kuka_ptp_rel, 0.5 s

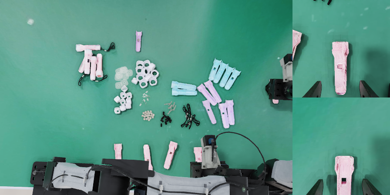R joints -21 94 44 -19 -8 -20, 314 -405 22, 38 0 -92, 1 -100 0, 56. L joints -92 135 111 -70 -20 -97, 38 -130 45, 34 5 -94, 6 -100 -3, 55. Camera 17 39 819, 30 2 -95, 3 -100 -1

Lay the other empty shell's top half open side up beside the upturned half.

R: PTP_REL {A1 0.04, A2 -0.06, A3 -0.25, A4 0.30, A5 0.01, A6 -0.15}
R: GRIP(54.9)
L: PTP_REL {A1 1.09, A2 0.05, A3 -2.25, A4 2.71, A5 -0.05, A6 1.19}
L: GRIP(55.2)
